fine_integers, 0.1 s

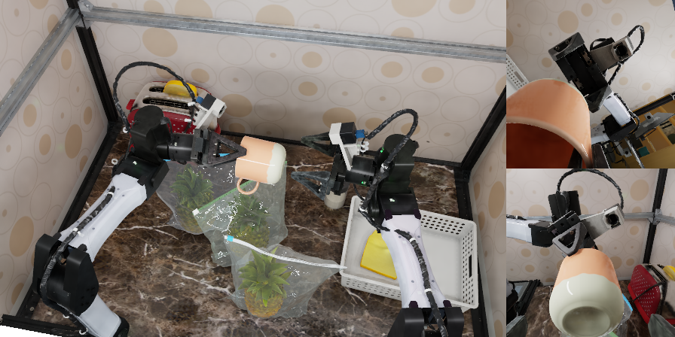R 330 -78 435, 10 100 -1, 100 -10 -1, 92. L 320 52 439, 2 -100 4, -52 2 86, 8. Camera -286 -74 1168, 61 10 -79, 17 -99 1
32968,-7844,43546,-12902,-11637,-12711,9200,31954,5200,43916,14986,-4024,4438,801

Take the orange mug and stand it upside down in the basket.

32968,-7844,43546,-12902,-11637,-12711,9340,31692,4945,46552,14352,-4879,5438,0
